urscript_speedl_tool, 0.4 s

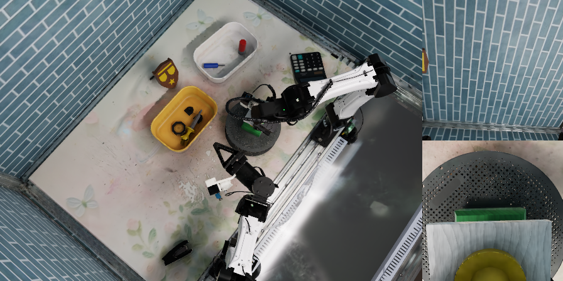R 170 1262 432, -30 94 17, 48 -1 88, 69. L 23 1121 292, -73 -7 68, -7 -98 -17, 90. Camera 1417, 0 96 27, 100 0 0

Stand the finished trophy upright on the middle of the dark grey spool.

speedl(in_tool([0.001, -0.006, 0.002, 0.02, -0.01, 0.01]), a=5) # right
rq_move(15) # right
speedl(in_tool([0.000, 0.000, 0.000, 0.00, 0.00, 0.00]), a=5) # left
rq_move(7) # left
